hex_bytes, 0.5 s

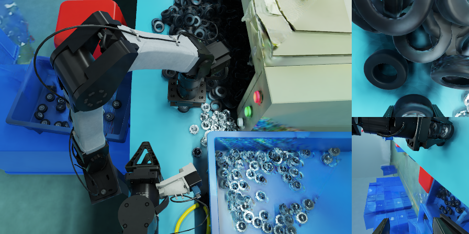R -62 577 155, -2 29 96, 8 95 -29, 47. L 25 718 337, -7 100 -3, 100 7 -3, 37. Camera 744, 0 92 38, 100 0 0

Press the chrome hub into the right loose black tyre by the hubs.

7EC84FA9D90E80284F7AB8D463B64F7E07EF7C6B79
